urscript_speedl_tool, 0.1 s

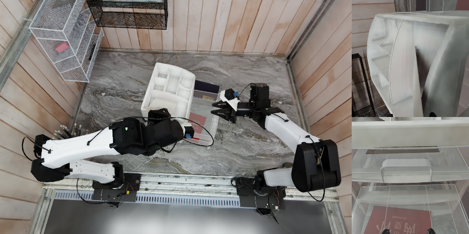R 159 761 439, -92 33 22, 24 1 97, 31. L -43 649 351, 20 54 82, -14 84 -52, 30. Camera 934, 0 88 47, 100 0 0

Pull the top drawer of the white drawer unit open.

speedl(in_tool([0.000, 0.000, 0.000, 0.00, 0.00, 0.00]), a=5) # right
rq_move(171) # right
speedl(in_tool([-0.011, 0.011, -0.073, -0.04, -0.01, 0.02]), a=5) # left
rq_move(165) # left
